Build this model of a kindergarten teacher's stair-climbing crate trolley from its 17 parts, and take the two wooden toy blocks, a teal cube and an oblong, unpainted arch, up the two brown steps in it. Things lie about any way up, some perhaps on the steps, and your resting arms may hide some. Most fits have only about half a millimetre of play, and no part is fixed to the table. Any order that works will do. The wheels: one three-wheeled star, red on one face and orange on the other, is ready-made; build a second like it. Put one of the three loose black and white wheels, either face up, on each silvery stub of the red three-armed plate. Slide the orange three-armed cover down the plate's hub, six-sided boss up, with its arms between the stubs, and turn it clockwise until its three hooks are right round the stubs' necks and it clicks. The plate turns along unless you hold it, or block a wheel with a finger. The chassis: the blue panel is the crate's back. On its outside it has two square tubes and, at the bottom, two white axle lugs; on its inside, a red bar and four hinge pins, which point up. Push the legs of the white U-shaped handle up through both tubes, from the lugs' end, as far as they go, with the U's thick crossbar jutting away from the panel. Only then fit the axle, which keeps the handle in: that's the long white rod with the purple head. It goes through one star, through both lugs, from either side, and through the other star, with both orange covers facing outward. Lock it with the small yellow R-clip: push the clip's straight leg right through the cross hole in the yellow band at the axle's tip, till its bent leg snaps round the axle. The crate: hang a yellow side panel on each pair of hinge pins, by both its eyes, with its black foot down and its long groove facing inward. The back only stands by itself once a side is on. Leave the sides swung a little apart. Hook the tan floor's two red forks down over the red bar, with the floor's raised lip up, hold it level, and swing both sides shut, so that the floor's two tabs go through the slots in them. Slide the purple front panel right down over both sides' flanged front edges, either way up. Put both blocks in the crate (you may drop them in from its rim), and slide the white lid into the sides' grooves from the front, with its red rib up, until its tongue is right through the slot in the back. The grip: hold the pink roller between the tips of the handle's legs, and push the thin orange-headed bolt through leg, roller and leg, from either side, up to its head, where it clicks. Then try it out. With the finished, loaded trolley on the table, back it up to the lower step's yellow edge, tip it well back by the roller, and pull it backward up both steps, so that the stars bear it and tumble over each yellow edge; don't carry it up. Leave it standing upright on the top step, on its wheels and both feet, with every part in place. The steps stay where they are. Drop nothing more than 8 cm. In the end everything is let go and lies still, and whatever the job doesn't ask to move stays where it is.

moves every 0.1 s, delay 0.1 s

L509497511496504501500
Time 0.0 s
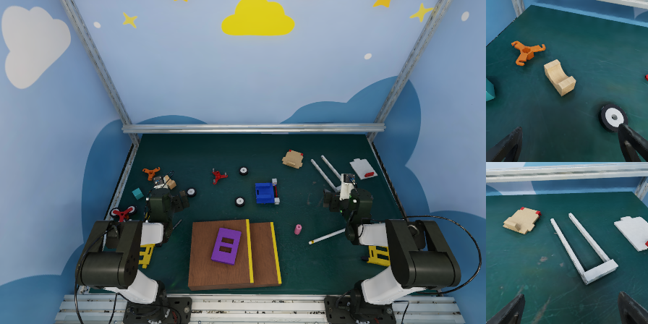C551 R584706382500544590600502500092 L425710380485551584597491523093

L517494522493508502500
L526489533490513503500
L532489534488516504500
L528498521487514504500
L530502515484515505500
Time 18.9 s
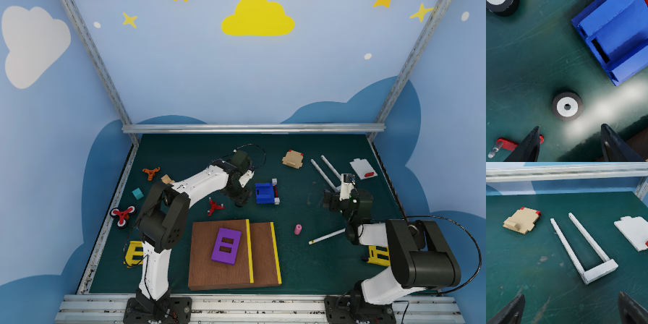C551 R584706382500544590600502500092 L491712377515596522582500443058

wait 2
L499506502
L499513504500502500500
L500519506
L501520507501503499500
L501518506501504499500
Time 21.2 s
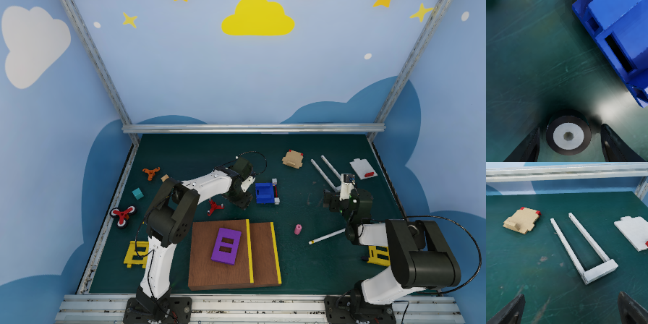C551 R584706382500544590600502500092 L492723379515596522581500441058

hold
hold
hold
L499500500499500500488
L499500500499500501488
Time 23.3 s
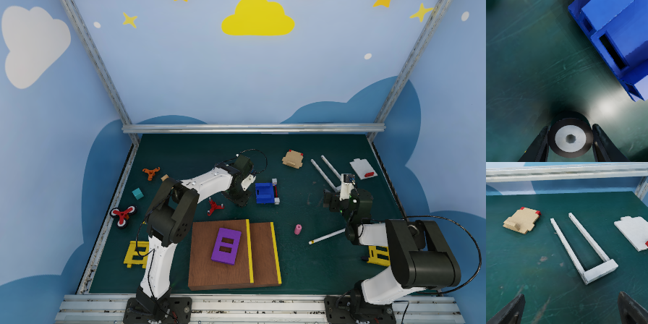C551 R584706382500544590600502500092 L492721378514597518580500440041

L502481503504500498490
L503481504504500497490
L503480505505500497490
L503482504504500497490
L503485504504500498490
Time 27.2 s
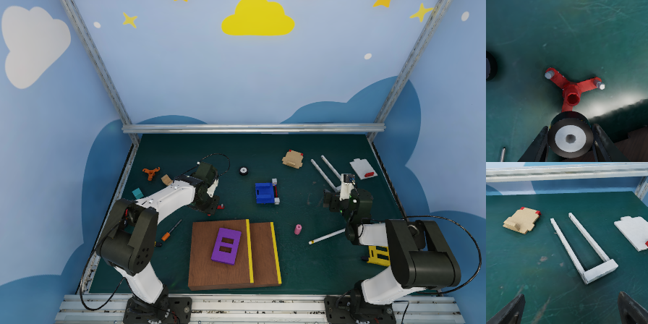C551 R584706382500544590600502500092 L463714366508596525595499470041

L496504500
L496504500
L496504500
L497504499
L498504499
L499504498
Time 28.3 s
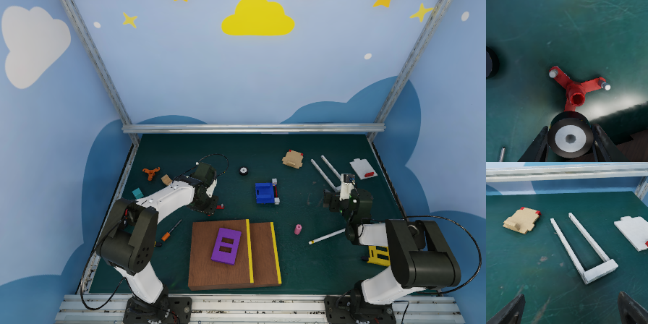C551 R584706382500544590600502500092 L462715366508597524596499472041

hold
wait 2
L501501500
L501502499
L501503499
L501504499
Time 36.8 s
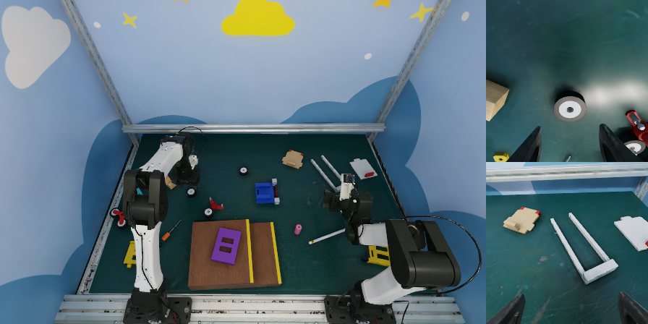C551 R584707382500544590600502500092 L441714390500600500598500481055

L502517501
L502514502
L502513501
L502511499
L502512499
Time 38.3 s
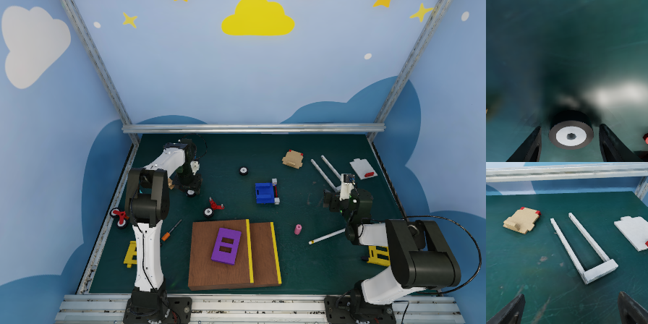C551 R584707382500544590600502500092 L441723390500600499598500481055

hold
hold
hold
L500501499500500500491
L500501499500500500491
L500500499500501500495
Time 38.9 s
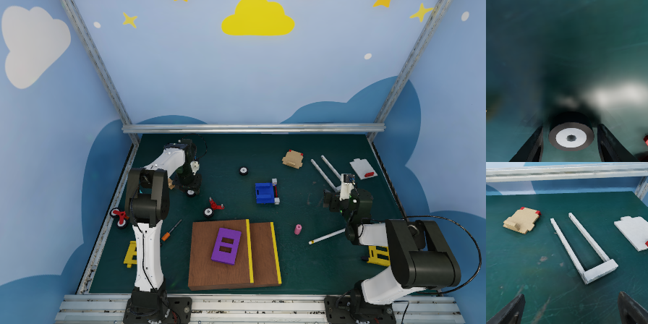C551 R584707382500544590600502500092 L441723390500600499598499482047

hold
hold
L500498501
L500498501501500500460
L500498501501500500460
L500499501501500500460
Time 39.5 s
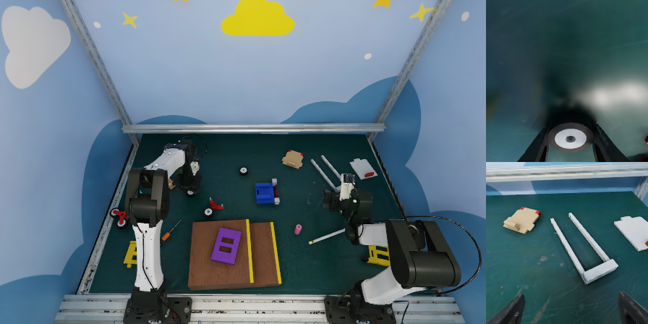C551 R584707382500544590600502500092 L441723390500600499598499482042

L500498500500500500460
L500498500500500500460
L500492500
L500485501
L500478501
L500471501
L500475501
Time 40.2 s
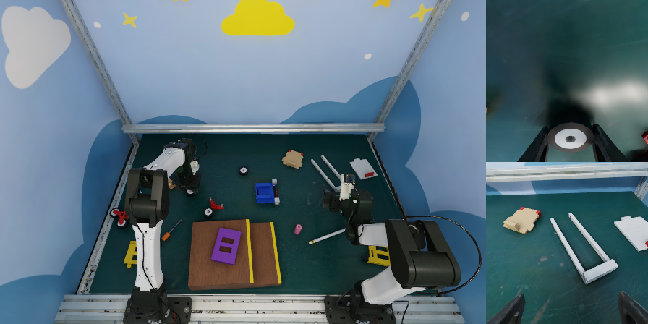C551 R584707382500544590600502500092 L441721390500600499598499482042

L500481499
L499484499
L500485500
L500485502
L500486503
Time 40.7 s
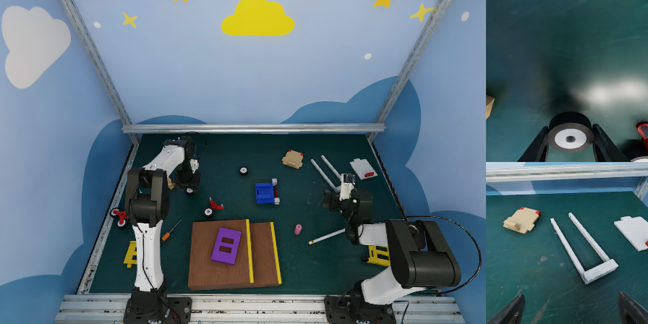C551 R584707382500544590600502500092 L441719390500600497598499482042

L500488502
L500492501
L500497500
hold
L500503500
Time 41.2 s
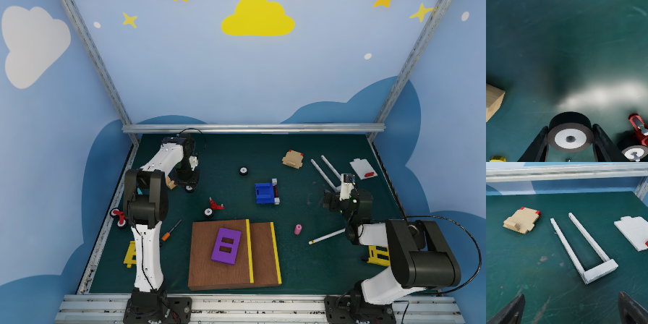C551 R584707382500544590600502500092 L441715390500600500598499482042

L500503500
L500503500
L500502500
L500503500
L500502500
L500502500
L500502500
L507491498500499500490
L514480495500498500490
L527478490500496500490
L538479486500494500490
L536483485500493500490
L531492484500492500490
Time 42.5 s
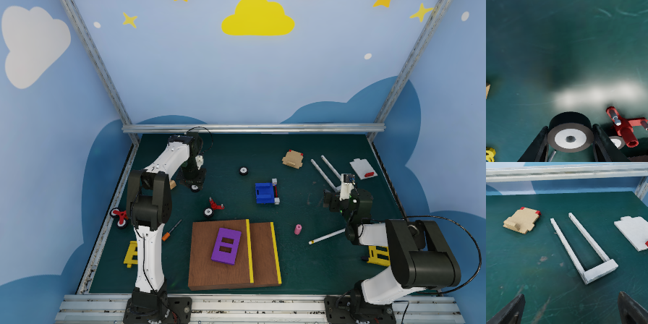C551 R584707382500544590600502500092 L451711388500600500599499483042

L523499484499491500490
L519504484499492500490
L516504489500493500490
L515503492501494500490
L513500495502495500490
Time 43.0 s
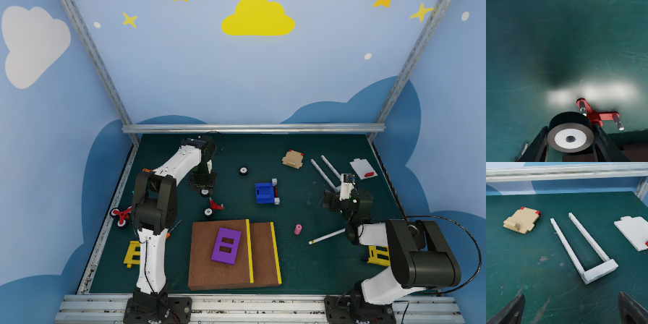C551 R584707382500544590600502500092 L459712383500600497599500489042

L508501497502496500490
L505503498502497500490
L503505498501497500490
L504506498
L505506498
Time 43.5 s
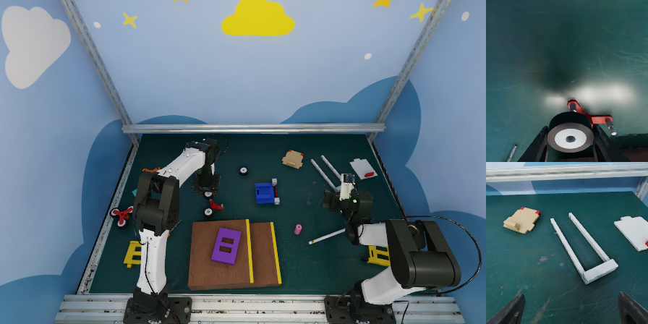C551 R584707382500544590600502500092 L461714382500600498600500493042

L504505497
L503504497
L501502498
L501501499
L501501498
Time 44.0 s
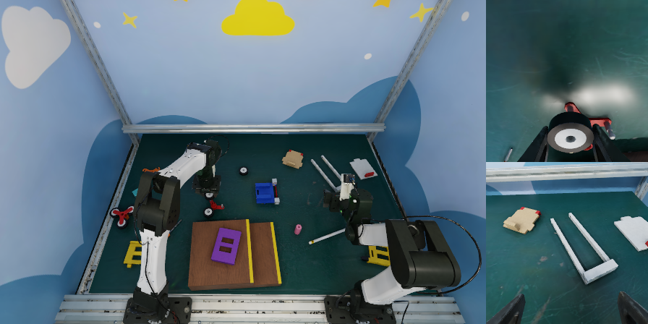C551 R584707382500544590600502500092 L462715381500600499600500493042

L501501498
L501501498
hold
hold
L500498500
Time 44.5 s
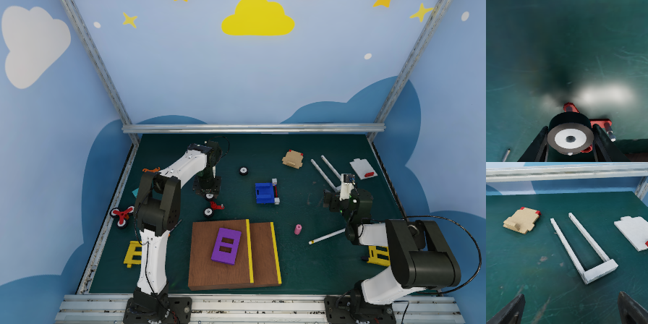C551 R584707382500544590600502500092 L462716381500600498600500494042

L499498500
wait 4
L500501500
L500502500
L499503500
L498504500
L498504500
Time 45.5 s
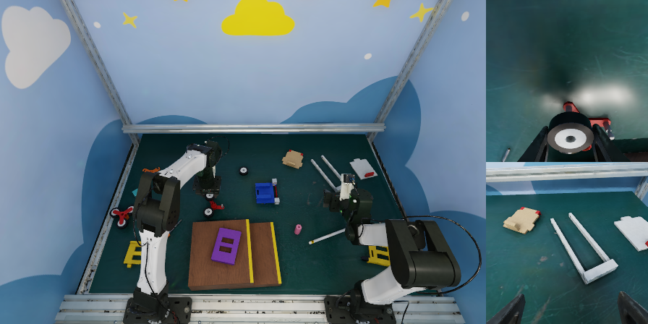C551 R584707382500544590600502500092 L462716381500600499600500494042

L498502501
L498501501
L499501501
L499501501
L498501501
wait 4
L500502500
L500503500
L500504500
L499506500
L499506499
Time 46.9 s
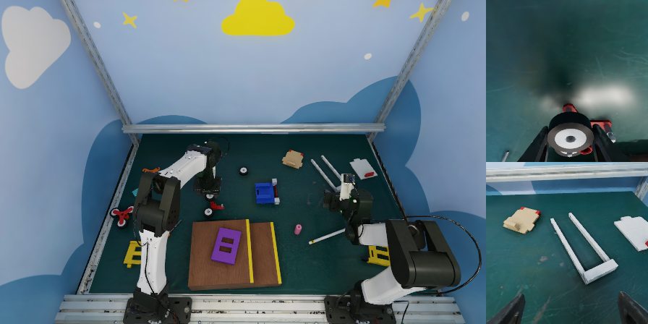C551 R584707382500544590600502500092 L462717381500600499600500494042

L499507499
L500507500
L500507500
L500507500
L499508499
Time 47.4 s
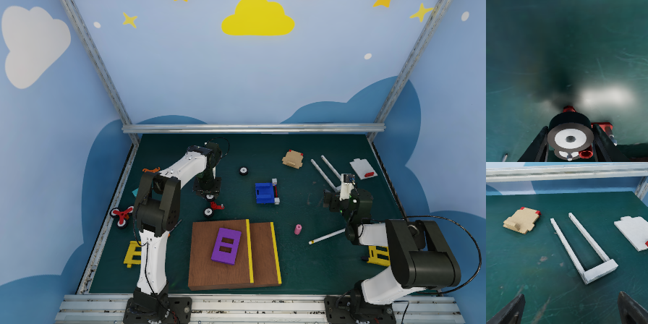C551 R584707382500544590600502500092 L462717381501600500600499494042

L499508499
L499507499
L499506499
L499506499
L499506499
L499506499
L500505499
L500505499
L499505499
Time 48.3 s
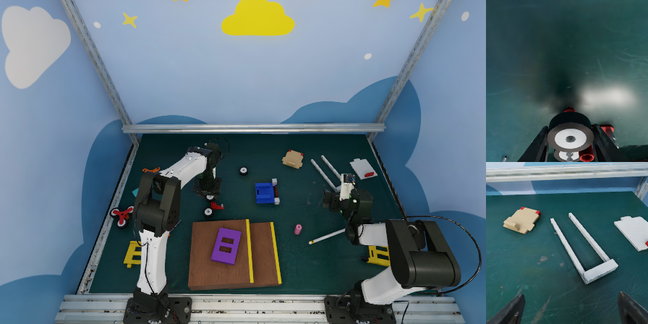C551 R584707382500544590600502500092 L462718381501600500600499494042

L499504499
L500503500
hold
hold
hold
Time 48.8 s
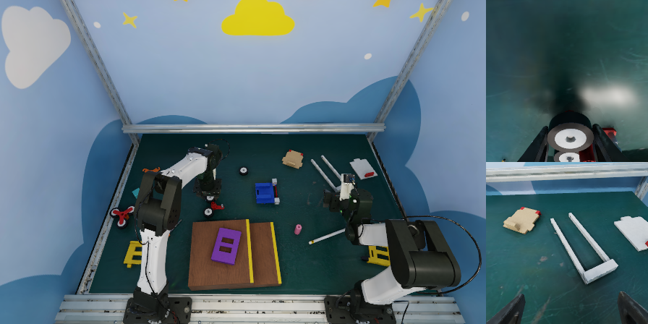C551 R584707382500544590600502500092 L462720381500600499600500493042

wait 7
L500501500
L500504501
L500505501
L500507501
L500508500500501500490
L500508500
L499509499
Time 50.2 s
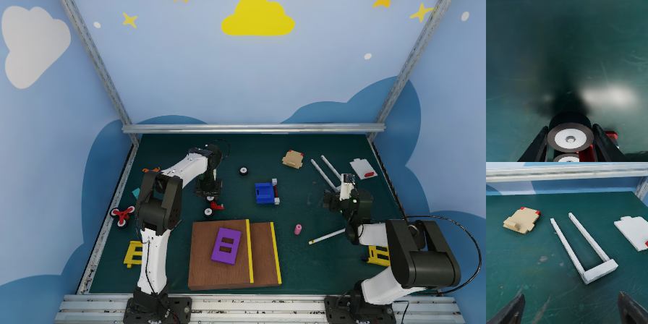C551 R584707382500544590600502500092 L462721381500600499600500493042

L499508499
L499507498
L499505498
L499504498
L499504498
L499504498
L499504498
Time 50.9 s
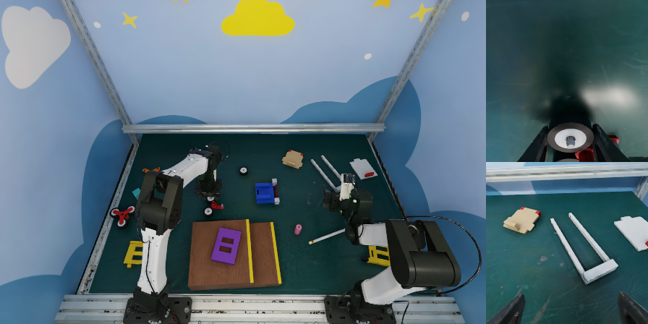C551 R584707382500544590600502500092 L462722381500600499600500493042

L499502498
hold
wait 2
R489500510498497500500 L499501499500500500522
R478499521497495500500 L499501499500500500522
R479499521497495500500 L499501499500500500520
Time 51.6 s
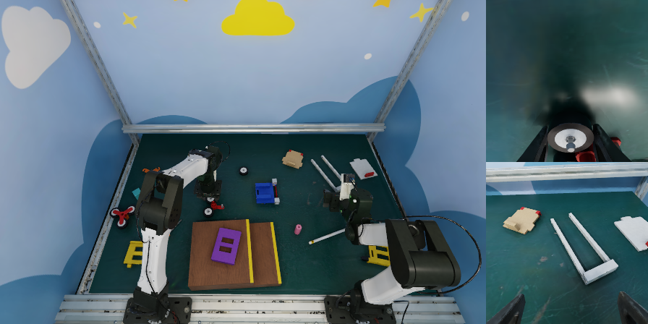C551 R582706384498544590600502501092 L462723380500600498600500492062

R474501523495495500500 L500498502
R473505521493495500500 L501497503
R469506523492495500500 L501497503
R466506522492495500500 L501497503
R465507520491495500500 L501497503
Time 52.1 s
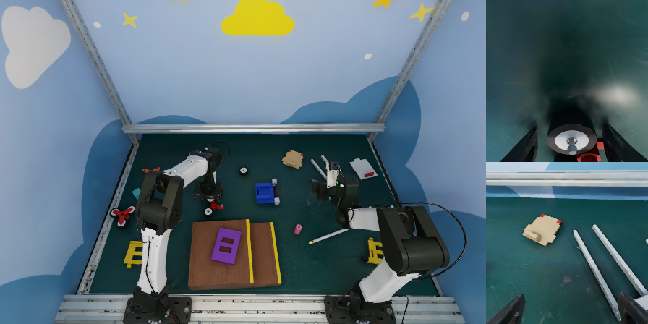C551 R570704395489547588599502511092 L462723380500600498600500492062

R463508520490495500500 L501496503
R475509513492497500500 L501497503
R474510511492497499500 L501494503
R471511510491497499500 L501493502
R461508515491496499500 L500492501
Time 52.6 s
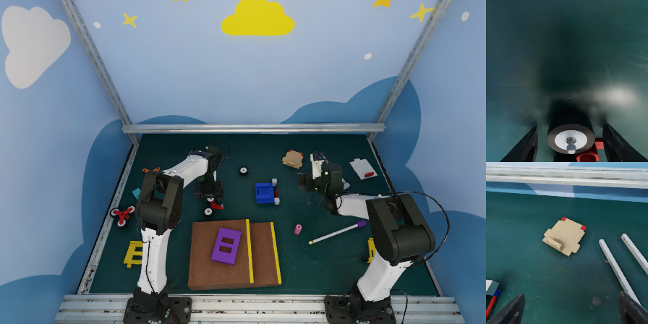C551 R558705402483553583598502519092 L463722381500600499600499492062

R471506510493497499500 L499494498
R472508507493497498500 L499493497
R471511506492497498500 L499491496
R462511510492496498500 L499488497
R469509506493497498500 L499489497
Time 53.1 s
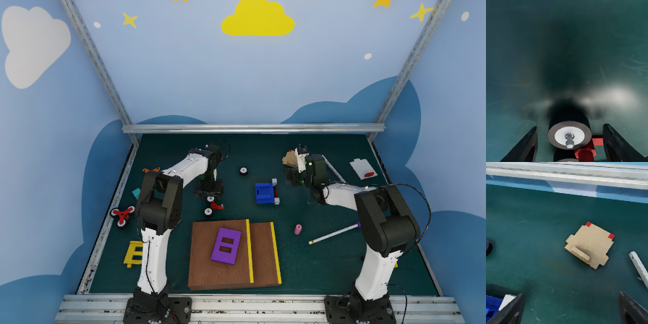C551 R543705408477557579596502527092 L463721382500600499600500492062

R470509504493497498500 L499486497
R469510503493498497500 L499483497
R462510506493497497500 L499480497
R469510502493497497500 L499483497
R470512499493497497495 L499486496
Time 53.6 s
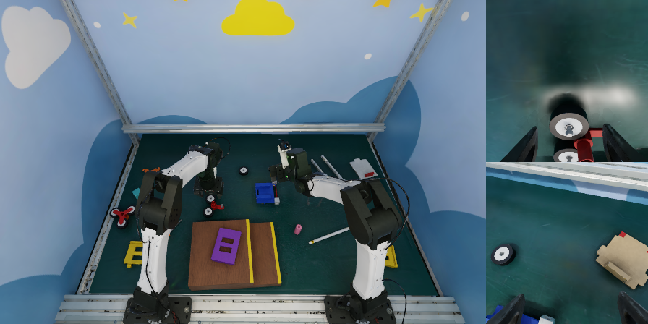C551 R528705411472560575594502534092 L463718382500600499600500492062

R470513499493498497495 L499488496
R462513501493497496500 L499489497
R469512499494497497500 L499489498
R469514496493497496493 L499489498
R472515496493498496493 L500489499
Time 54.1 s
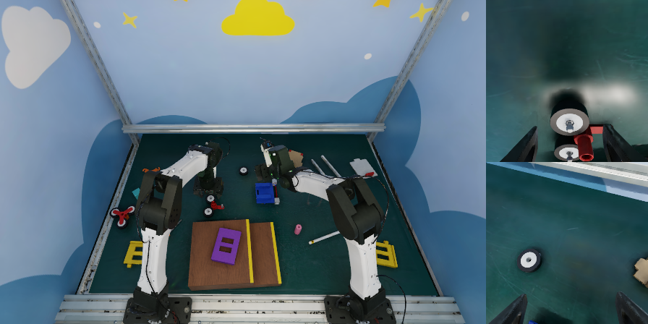C551 R514707411468564570592502540085 L462718381500600497600500492062

R469515499494498496500 L500491500
R472515496494498496500 L500495500
R477517496494498497476
R484516498495499497476
R489516500496500497487
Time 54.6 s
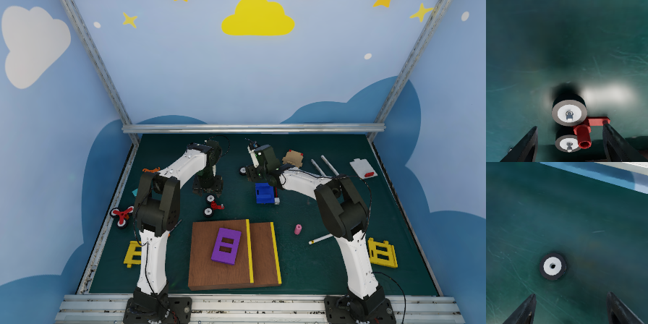C551 R504710412467567566590501544058 L462715381500600499600500492062

R490515500496500497500
R490513499497500497500
R490511499497500498500
R491510499497501498500
R491510499497501498500
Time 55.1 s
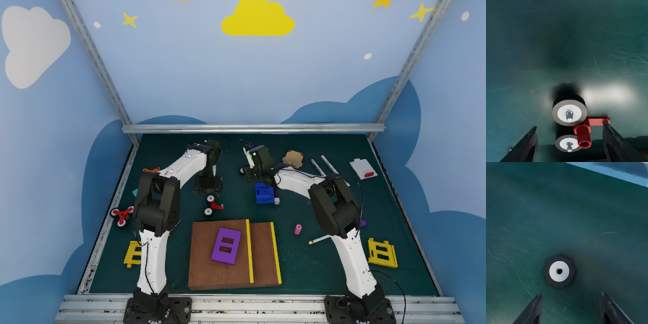C551 R501713413467569565589501545058 L462715381500600499600500492062

R492511499497501498500
R494510498497501498500
R497509497497501498500
R499508497498501498500
R499507498
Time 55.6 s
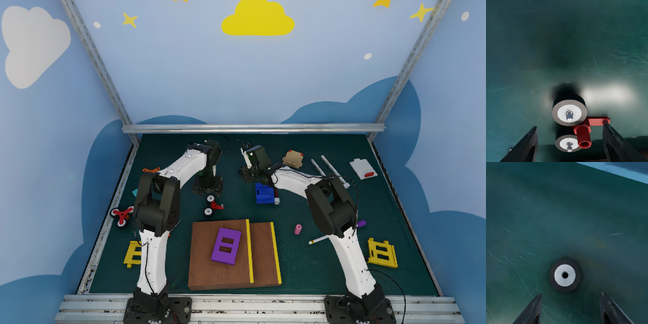C551 R498714414467569564589501546058 L462715381500600499600500492062

R499507498
R499506498
R499506498
R499504498
R500502499
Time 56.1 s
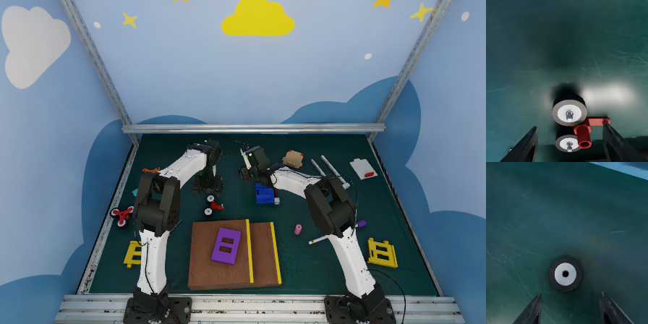C551 R498715413468570563589500545058 L462715381500600499600500492062

hold
hold
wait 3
R499505505
R497509510
R495513513
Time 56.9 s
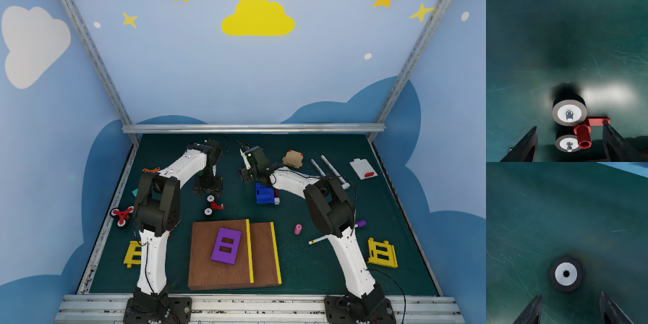C551 R497716414468570564589500545058 L462715381500600499600500492062

R496515512
R498512509
R498508507
R498505507
R498505507
